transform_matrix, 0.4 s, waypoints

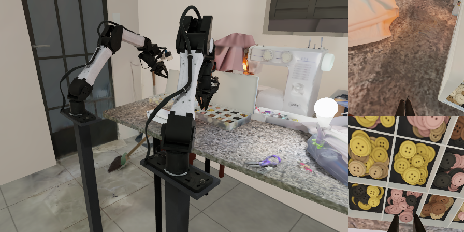R 379 -95 58, 6 -1 -100, 17 -98 2, 13. L 529 294 111, 33 -70 -63, -90 -44 3, 0. Camera -407 -710 391, 66 67 -35, 71 -70 0
right matrix: 0.983 0.172 0.061 0.379 0.173 -0.985 -0.012 -0.095 0.058 0.022 -0.998 0.058; gripper: 0.013
left matrix: 0.296 -0.897 0.327 0.529 -0.559 -0.440 -0.703 0.294 0.775 0.026 -0.632 0.111; gripper: 0.000

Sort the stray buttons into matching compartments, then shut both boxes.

right matrix: 0.982 0.174 0.069 0.379 0.174 -0.985 0.009 -0.092 0.070 0.004 -0.998 0.064; gripper: 0.008
left matrix: 0.303 -0.894 0.329 0.530 -0.557 -0.447 -0.700 0.294 0.773 0.029 -0.634 0.113
